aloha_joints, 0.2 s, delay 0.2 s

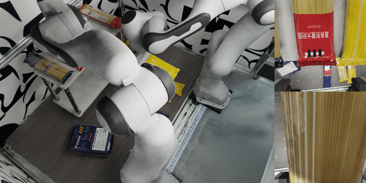R joints 25 -24 13 -145 4 104 78, 272 -94 322, -23 -19 -96, 3 -98 18, 66. L joints -8 -2 -10 -106 -9 96 27, 488 112 437, -18 -10 -98, 4 -99 10, 77. Camera -109 516 1177, 32 -43 -84, -82 -57 -2
[-0.142, -0.028, -0.171, -1.854, -0.160, 1.683, 0.470, 0.99, 0.431, -0.421, 0.222, -2.523, 0.071, 1.815, 1.364, 0.85]

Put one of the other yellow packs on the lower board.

[-0.155, -0.218, -0.185, -2.158, -0.212, 1.816, 0.426, 1.00, 0.429, -0.416, 0.185, -2.337, 0.088, 1.626, 1.288, 0.76]
